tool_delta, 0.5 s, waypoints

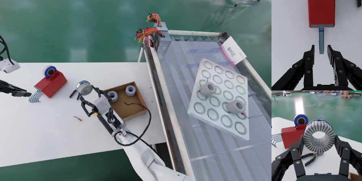R -153 523 264, -67 11 73, 74 -1 67, 62. L -452 597 264, 12 97 23, 88 0 -47, 26. Camera 717, 14 87 47, 99 -15 0

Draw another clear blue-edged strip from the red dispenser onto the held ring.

R500500500500500500483 L502501500500501499499
